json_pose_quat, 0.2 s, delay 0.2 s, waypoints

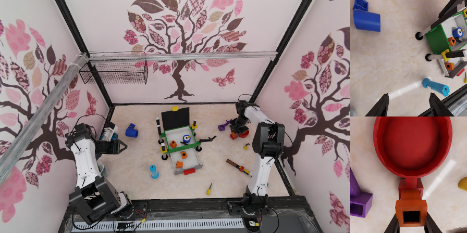R 412 -344 61, 0 0 -100, -87 -50 0, 33. L 252 335 205, 40 -46 -79, -24 -89 40, 54. Camera -125 60 888, 64 -1 -77, -3 -100 -1
{"right": {"position": [0.412, -0.344, 0.061], "rotation": [0.001, -0.865, 0.502, -0.002], "gripper": 0.033}, "left": {"position": [0.252, 0.335, 0.205], "rotation": [0.228, 0.943, -0.072, 0.230], "gripper": 0.054}}

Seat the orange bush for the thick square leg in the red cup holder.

{"right": {"position": [0.407, -0.349, 0.064], "rotation": [0.004, -0.865, 0.501, -0.007], "gripper": 0.000}, "left": {"rotation": [0.230, 0.943, -0.074, 0.228]}}
